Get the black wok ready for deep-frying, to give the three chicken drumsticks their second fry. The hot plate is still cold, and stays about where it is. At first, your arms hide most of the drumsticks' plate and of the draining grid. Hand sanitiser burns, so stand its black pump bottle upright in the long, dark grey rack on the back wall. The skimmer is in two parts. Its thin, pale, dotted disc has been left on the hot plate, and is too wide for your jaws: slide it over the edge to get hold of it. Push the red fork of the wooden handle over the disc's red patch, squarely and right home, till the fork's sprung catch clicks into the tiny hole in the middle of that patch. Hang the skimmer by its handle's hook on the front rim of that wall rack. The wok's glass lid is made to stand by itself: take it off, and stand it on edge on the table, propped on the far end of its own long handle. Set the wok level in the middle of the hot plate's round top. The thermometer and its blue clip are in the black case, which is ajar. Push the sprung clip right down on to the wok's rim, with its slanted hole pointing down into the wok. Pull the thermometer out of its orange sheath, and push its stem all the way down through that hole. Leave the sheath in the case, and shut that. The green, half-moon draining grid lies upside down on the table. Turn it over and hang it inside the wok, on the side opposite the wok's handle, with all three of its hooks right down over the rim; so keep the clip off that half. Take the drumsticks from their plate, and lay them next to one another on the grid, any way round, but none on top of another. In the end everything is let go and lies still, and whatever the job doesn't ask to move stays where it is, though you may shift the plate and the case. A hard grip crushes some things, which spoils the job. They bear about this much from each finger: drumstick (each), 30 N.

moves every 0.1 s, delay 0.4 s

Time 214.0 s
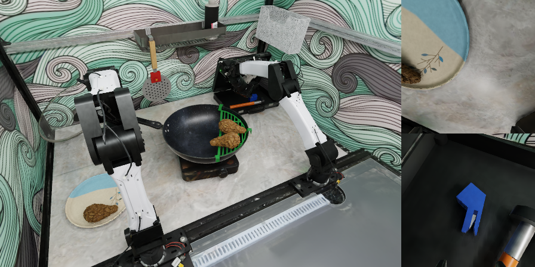C539 R555653512551574545570495429036 L430630381497600491547510588070

L475505481500470518500
L475505481500470518500
L476505480499470518500
L477505479499471518500
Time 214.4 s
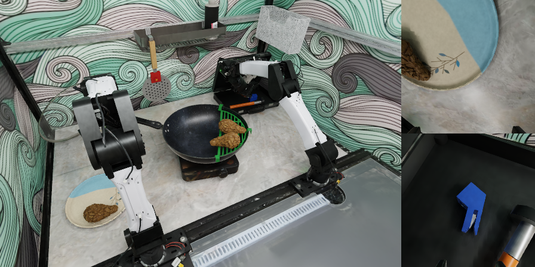C539 R555653512550574545571495429036 L426633376492599488525514596070

L478505479499471519500
L479504478500471519500
L480504478500471520500
L480504477500471520500
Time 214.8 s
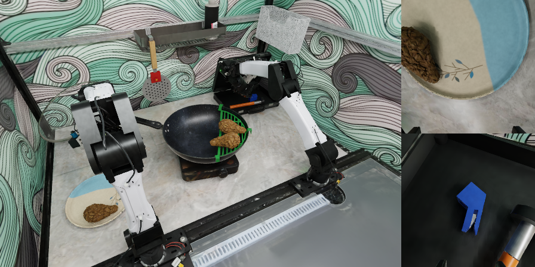C539 R555653512550574545571495429036 L423636369486598484494515599070

L481504477500471520500
L481504476500471520500
L482503477500473520500
L484502479500476519500
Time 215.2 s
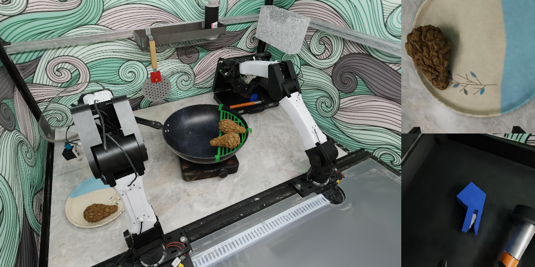C539 R555653512550574545571495429036 L421639362480596480467513593070

L485500482499479518500
L486499484498484515500
L487499485498487513500
L488499484497489512500
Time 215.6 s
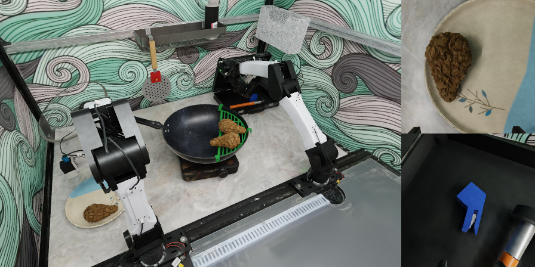C539 R555653512550574545571495429036 L420642357477594475446509584070

L489498484497490511500
L490498485497491511500
L490497487497493510500
L490496489496496509500
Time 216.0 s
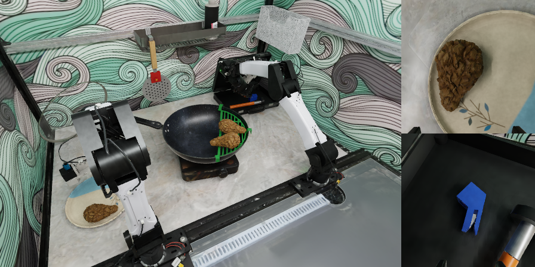C539 R555653512550574545571495429036 L420643353474593472434504575070

L489495491496497508500
L489495492496498508500
L489495492496498508500
L490495492496498507500
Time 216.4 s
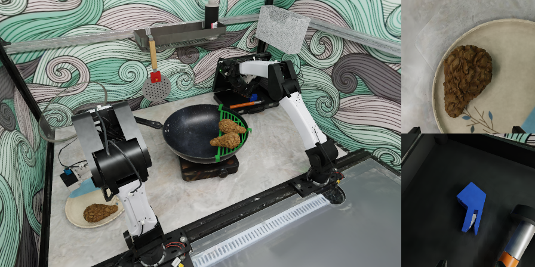C539 R555653512550574545571495429036 L420644351473592471429502570070

L491495492496499506500
L493496494497499505500
L496497496498500503500
L498499497
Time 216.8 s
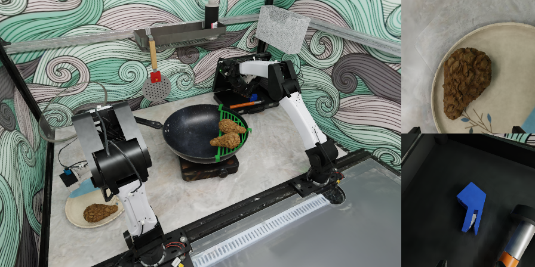C539 R555653512550574545571495429036 L419644350471591470428500569070

L500499498
hold
hold
hold
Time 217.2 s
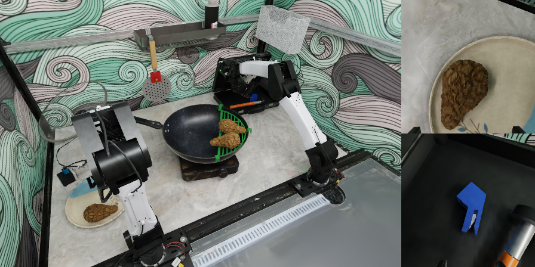C539 R555653512550574545571495429036 L417643349468589467427499568070

hold
R507507508501500500500 L494514500501503500500
R512515515502499500500 L488526499502506501500
R514519517 L485531500503508502500
R517524515 L483528502504507503500
R516523513 L482523505505505503500
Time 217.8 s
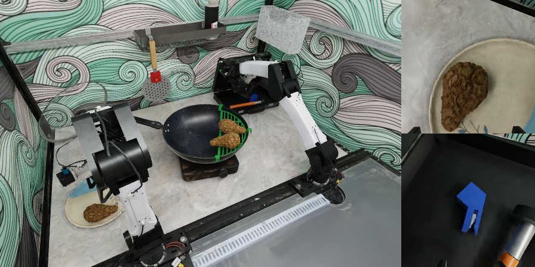C539 R555653512550574545571495429036 L417643348467589467427498569070

R512522508 L484519504504503503500
R509521505498499498500 L488516503502503502500
R508520502497499498500 L491515502
R508518502497500498500 L493514500500502500500
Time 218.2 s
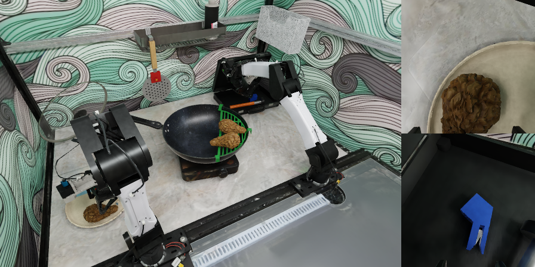C539 R559656517550573547571498429036 L415653345467589468430499571070

R509517501497500498500 L494513498
R509516500497501499500 L495512498499501500500
R508514501 L496512499499501499500
R508513501 L497512498498500499500
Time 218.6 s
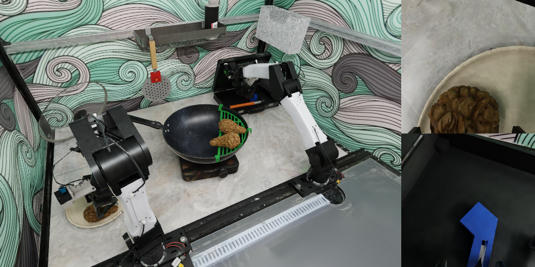C539 R560659518550573548571497430036 L413656344466589470430497572070

R507512500 L497510499
R506511500 L497508500
R505511499 L497505502
R504511498497500498500 L497505502
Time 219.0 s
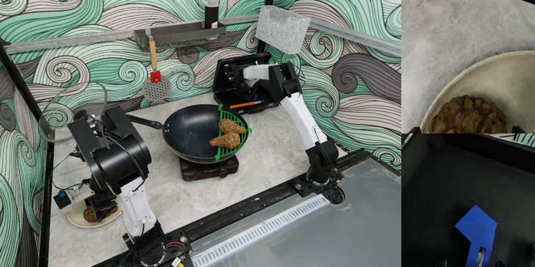C539 R561661519550573546571496430036 L412658342466589470430498571070

R504511497497500498500 L498505502
R504510498 L498505502
R504507498 L498503501
R504503499 L498502501
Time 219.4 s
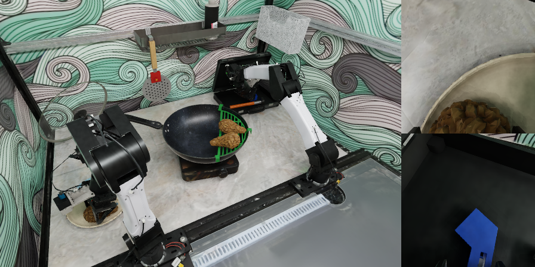C539 R562661520550573547571497429036 L412659342467589469429498571070

R503501499
R502501499
R501501498
R500501498
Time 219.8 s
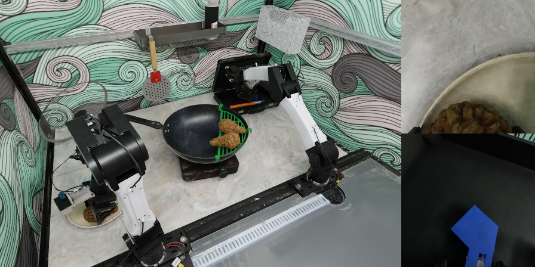C539 R562664519551573545571495430036 L411660342467589468430499571070

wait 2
R500501499500500500463 L501500500500500500495
R500501499500500500463 L501500500500500500495
R499500500501500500482 L501500500500500500495
R499498501501500500482 L501500500500500500495
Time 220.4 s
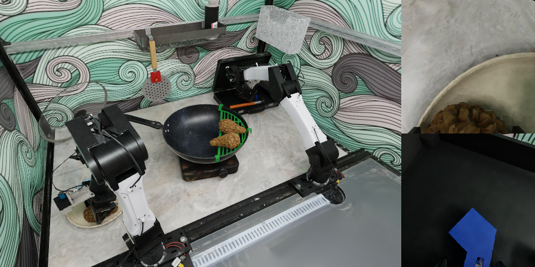C539 R563664519551573545571494429036 L411661342466589469430499571070

R499499501501500500482 L500499500500500500495
R499499500 L500499500500500500495
L500499500500500500495
L500499500500500500495
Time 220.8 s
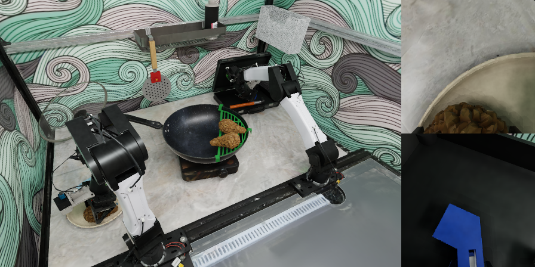C539 R563664519551573545571493429018 L411661342467589469430499571062

L500499500500500500495
L500499500500500500495
L500499500500500500495
L500499500500500500508
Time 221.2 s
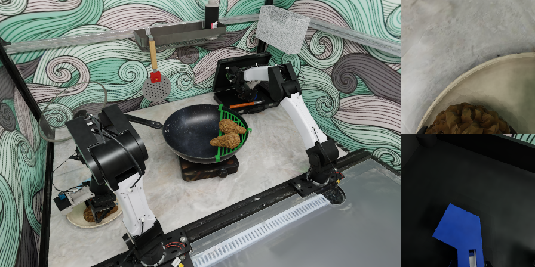C539 R563664519552573545570494429018 L411661342467589468430499571057

hold
hold
hold
R499483493 L504479496498500498500
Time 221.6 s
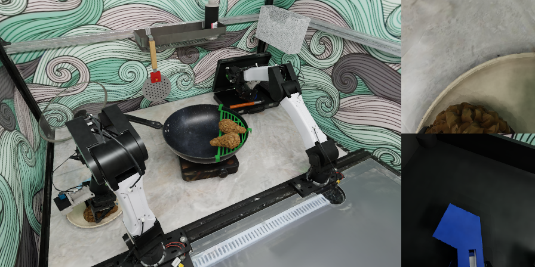C539 R564664519552572545570494429018 L411661342467589468430499571055

R498468486 L508458491496500497500
R501452474 L505447503498508496500
R504437467502499501490 L501446517501516495500
R506427479508492499490 L503462523501523492500
R507425494514485498490 L507476526500527490500
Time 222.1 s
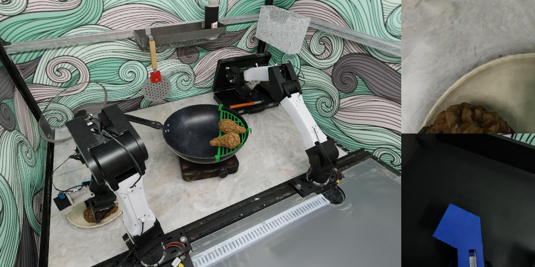C539 R564664518552573544570492429018 L412657341468589466430502571056

R504444507514486498490 L509488519500521491500
R505453516515483496490 L509488522501521492500
R506458521515480494490 L508485526502523492500
R512458518515477492490 L509482533503526492500
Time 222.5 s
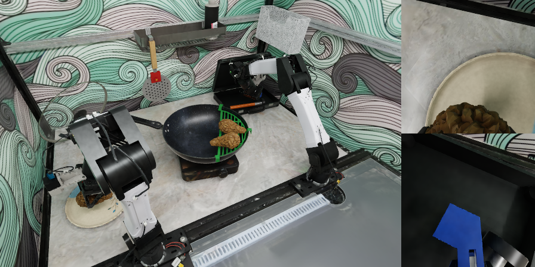C539 R567652507552574543573489432018 L410644346466590472440502580056

R513447522518475492490 L510481535504528492500
R509438526522474493490 L513483535503528492500
R505436527523473493490 L516485534502529491500
R502438525523473493490 L518485535502529492500
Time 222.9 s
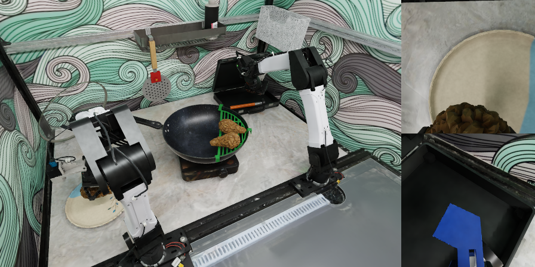C539 R570645504546569556584488446018 L412641352467592477458507591056

R502440523522472492490 L519486535502529492500
R501441519521472492490 L520487535502529492500
R500441517521472492490 L521487534502529492500
R498440514521472492490 L522487535503529493500
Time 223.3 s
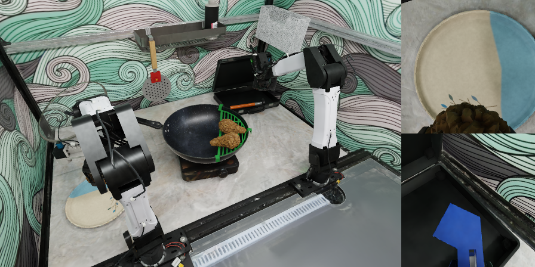C539 R577638505535561571593486467018 L415635362468594487484508598056

R496441512522472492490 L524486535503529493500
R495443509522472491490 L526486536504529493500
R494443507522472491490 L527487536504529493500
R492444506521472492490 L529487536504529494500
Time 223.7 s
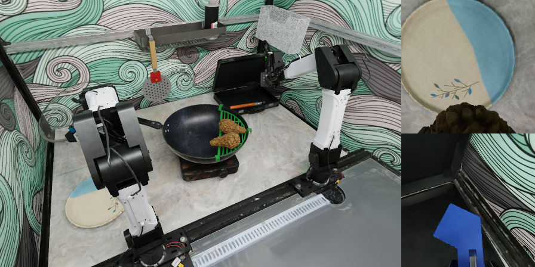C539 R581631506517551584598480493018 L421631373472596496516508598056

R491443504521472492490 L531488535504529494500
R489444501521472492490 L533487536504529494500
R487447498521472492490 L533487535504529494500
R485449496521472491490 L534488535505529495500
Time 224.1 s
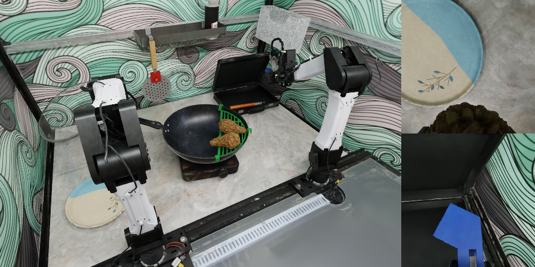C539 R584625506499543590595473514018 L428627382478597504543506590056

R483450494521472491490 L536488534505529495500
R482451492521472491490 L538489534505530495500
R482451490522472491490 L539488535506530494500
R481450489522472492490 L540489534506529494500
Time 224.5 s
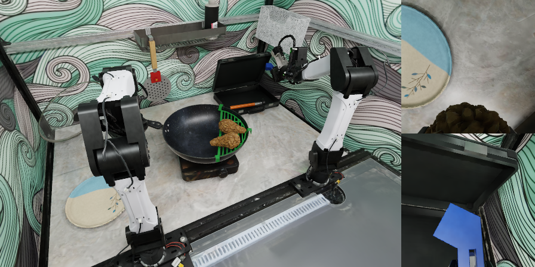C539 R584619505479535591587465534018 L438624391483598510566504575056

R479449488522472492490 L541489533506529494500
R477449487522472491490 L543489533507530495500
R476448487522473491490 L544489533507530495500
R476450485521473491490 L546489532507530495500
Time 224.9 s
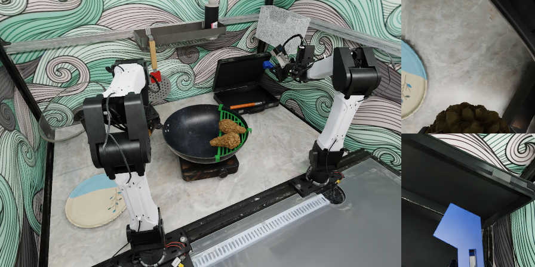C539 R582616503461530587576457549018 L448622398489598515583501556056

R477455483520473491490 L546489532508529494500
R475458481519473491490 L548489531508530494500
R473462480518473491490 L549490530508530494500
R471466479517473492490 L550489530508530494500
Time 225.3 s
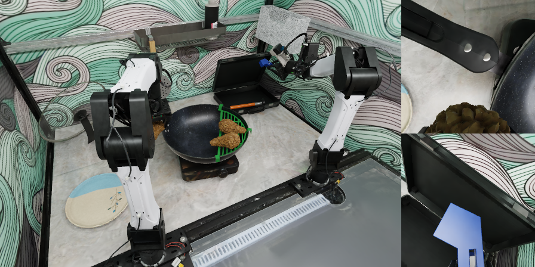C539 R577611500442524578559446560018 L460620406496598519595498531056

R471470478516473492490 L551490528508530494500
R469474478515473492490 L552490526509530494500
R466477477514473492490 L552490525509530494500
R465480477513473492490 L554490524509530494500
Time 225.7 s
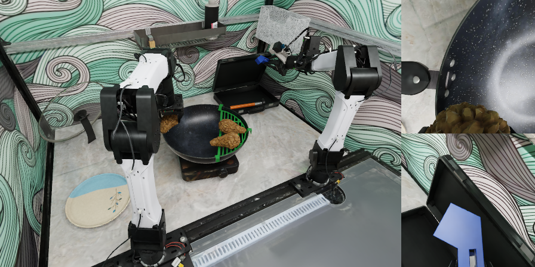C539 R571603496425520563536433565018 L474618413505597522600495500056

R466483477512473493490 L554490525510530494500
R467482480512475493490 L555491522510530494500
R468481482512476494490 L556491520510531493500
R477485486509482496490 L556490519510531493500
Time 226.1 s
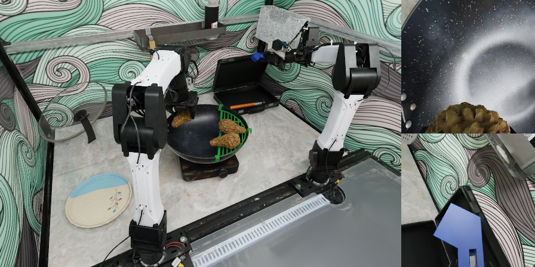C539 R564597491414521546515423562018 L488616419512596523596494473056

R486490489505488498490 L557490518510531492500
R493495491502493500490 L557491516510530492500
R495495495502495501490 L558492514510530492500
R495492497502496502490 L558492512510530492500
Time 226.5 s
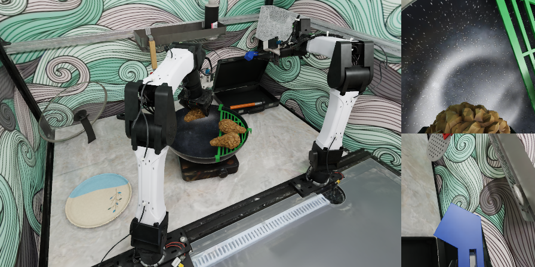C539 R556592488408523531498417555018 L501615422519595524586495450056

R495491498502496502490 L558492510510529492500
R495491499502497502490 L544492508508522492500
R496492499502498502490 L536500510508516492500
R498496499 L529506512508511491500
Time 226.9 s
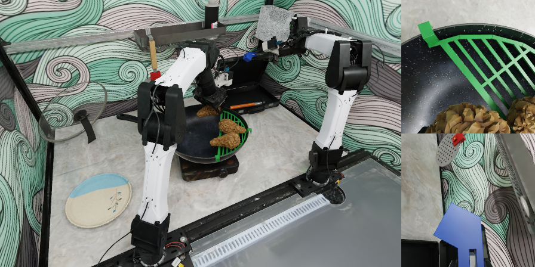C539 R555593486407525526492416554018 L515615425527593523570497428056

R499498501 L529509515509509491500
R500498501 L526508512508507491500
L524499510508506491500
L521495508507505491500
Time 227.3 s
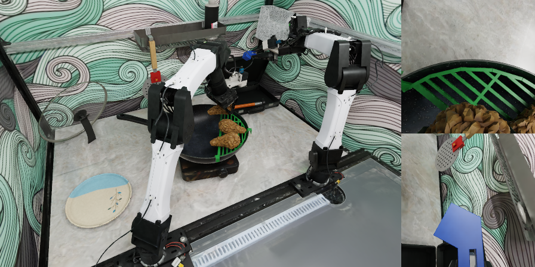C539 R553591486406524524492416553018 L525615426533592522555500417056

L518491506507505491500
L517492503506505492500
L516493500504504492500
L515495499503504493500
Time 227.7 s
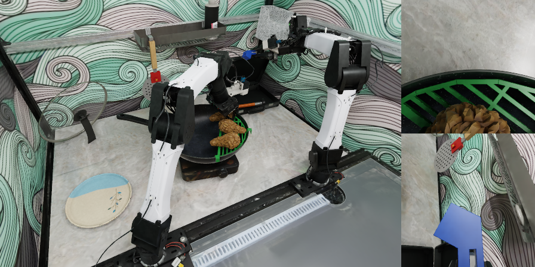C539 R553591486406523524493415552018 L527624427533592520552500415056

L514497498502504493500
L514496498502504493500
L514496498502504494500
L514496498501504494500
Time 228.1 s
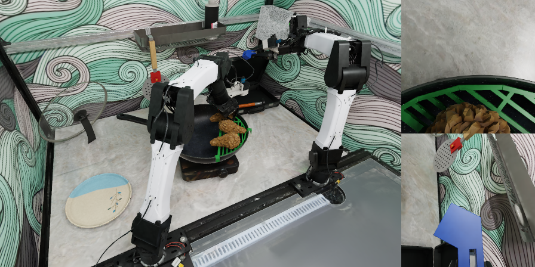C539 R553590486406523524493415552018 L527624428534591522552502415056

L514496498501504494500
L514496498501504494500
L514496498501504494500
L513496498501504494500
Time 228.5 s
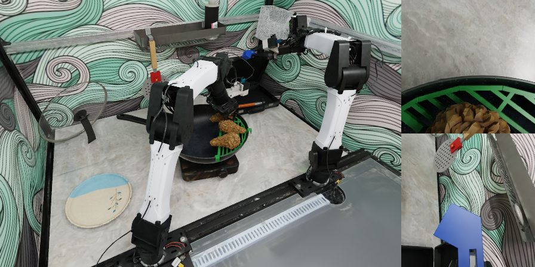C539 R553590486406523524493415552018 L527624428535591523552502415056

L511496498501503495500
L509497498500502497500
L507497498
L505497499
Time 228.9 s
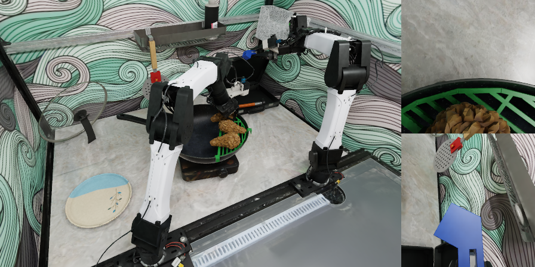C539 R553590486406523524493415552018 L528624428536590523551502414056

L504498500
L502498500
L500498502
L497498503
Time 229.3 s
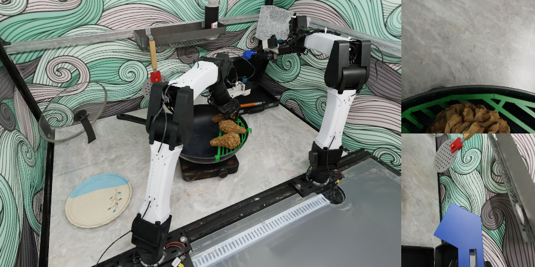C539 R553591486406523524493415553018 L530624427539589523550501413056

L495498505
L495499506
L495500506
L496501505
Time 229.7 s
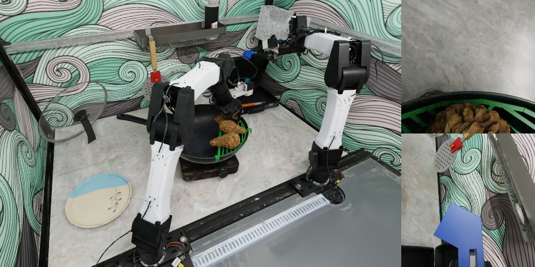C539 R553591486406523524493415553018 L532624426541589521548499412056

L496502504
L497502504
L497502503
L498502503
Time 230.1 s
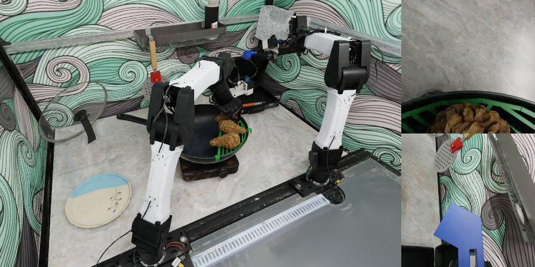C539 R553591486406523524493415553018 L532623426541589522548499412056

L498502502
L499501502
hold
hold
hold
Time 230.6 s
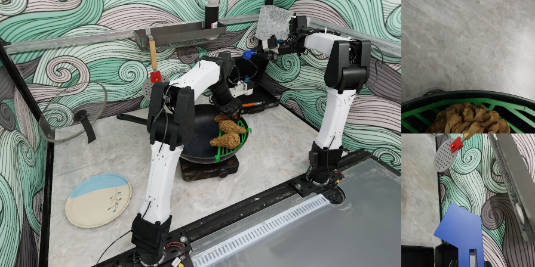C539 R553591486406523524493415553018 L532623426540589522548500412056

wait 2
L500499501501501499514
L500499501501501499511
L500500500500501499506
L500500498
L501501496
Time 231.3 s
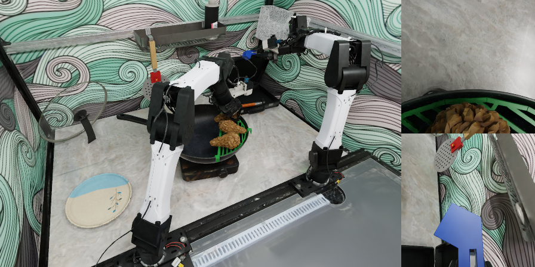C539 R553591486406523524493415553018 L531623427540589522549500413058

L501501496
L494488493499500500500
L487475490
L481463487500499500500
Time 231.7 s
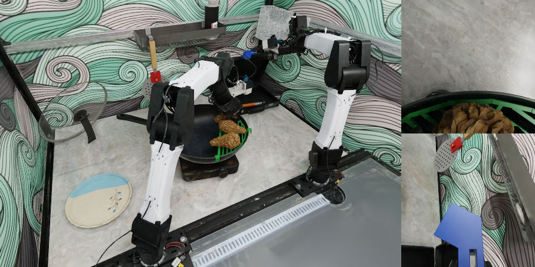C539 R553591486406523524493415553018 L531623428540589523549501413067

L483464488
L481461483500493497500
L480457479500486495500
L482460481500486495500
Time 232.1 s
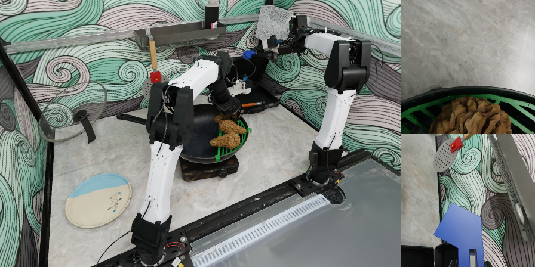C539 R553591486406523524493415553018 L529620427540589523550500413067

R491501488500496500490 L482463481500484494495
R483501475500492500490 L482470482500484494495
R475501464501488500490 L480475482499483494500
R479498468501489500490 L484478486500485495500
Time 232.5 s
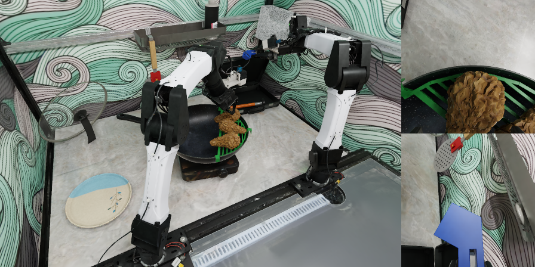C539 R553591486406523524493415553018 L524612425541588526555499417067

R479497468501489501490 L483474488503484494500
R478499467500488501490 L482473486503483494500
R474500462499487501490 L479471484503482493500
R480499470499489502490 L483474489504485495500
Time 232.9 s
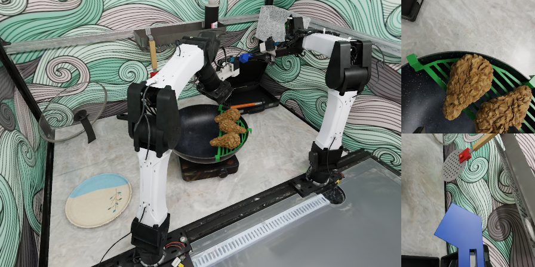C539 R548591480405524518488415552018 L519603421542585531566495425063

R481498470500489502490 L483476488504485494500
R480498469500489502490 L482480486503484494500
R474498463499487502490 L479480483503483493500
R479498469499489502490 L482481488504486494500
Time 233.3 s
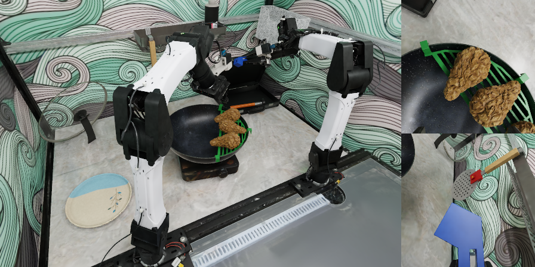C539 R539591468403525506481415550018 L514594416542582539576491436063

R480497470499489502490 L483479488504486494495
R480498470499489502490 L483481488504485493495
R475499463499487502490 L481483485503484492500
R480498469499489502490 L484486487503486494500
